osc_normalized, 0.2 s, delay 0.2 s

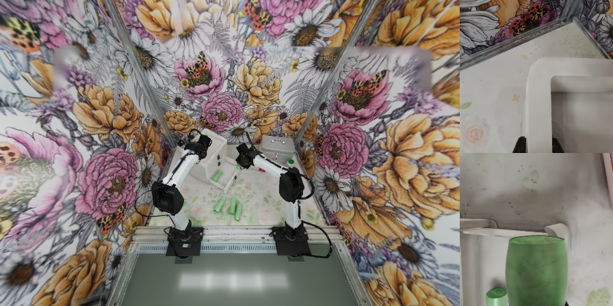R 433 -35 132, 47 16 -87, -44 -80 -39, 23. L 387 306 261, 44 59 -68, 85 -51 11, 17. Camera -128 55 901, 65 -1 -76, -1 -100 1

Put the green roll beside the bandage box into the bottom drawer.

[0.026, 0.094, -0.081, 0.036, -0.021, 0.001, 0.79, 0.000, 0.000, 0.000, 0.000, 0.000, 0.000, 0.93]
